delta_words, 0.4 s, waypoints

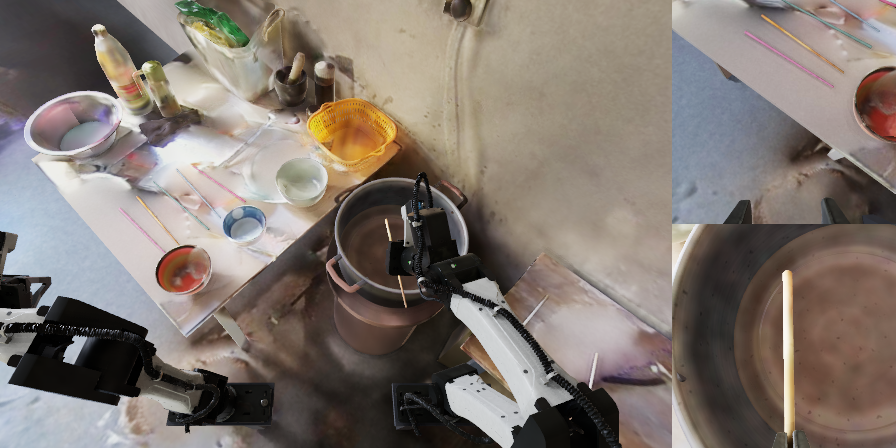R 142 729 372, -23 79 56, 97 23 9, 3. L -512 625 256, 5 71 70, 100 1 -8, 34. Camera 877, 2 86 52, 100 -2 0

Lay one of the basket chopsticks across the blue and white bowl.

R left 155 up 12 away 65 tipaway 5 ccw 18 close 3 L right 0 tipaway 0 open 1
